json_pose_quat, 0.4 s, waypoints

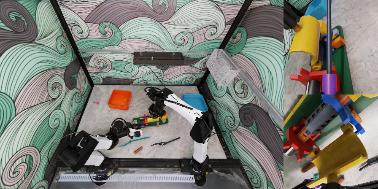R 272 -32 162, -4 16 -99, -54 -83 -12, 16. L 228 66 97, 45 -84 -30, -70 -13 -70, 13. Camera -135 54 887, 65 0 -76, 1 -100 1
{"right": {"position": [0.272, -0.032, 0.162], "rotation": [0.073, -0.957, 0.279, 0.042], "gripper": 0.016}, "left": {"position": [0.228, 0.066, 0.097], "rotation": [0.079, 0.467, -0.655, 0.588], "gripper": 0.013}}

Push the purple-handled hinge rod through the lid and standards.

{"right": {"position": [0.272, -0.032, 0.160], "rotation": [0.081, -0.956, 0.278, 0.049], "gripper": 0.000}, "left": {"rotation": [0.078, 0.467, -0.655, 0.589], "gripper": 0.000}}
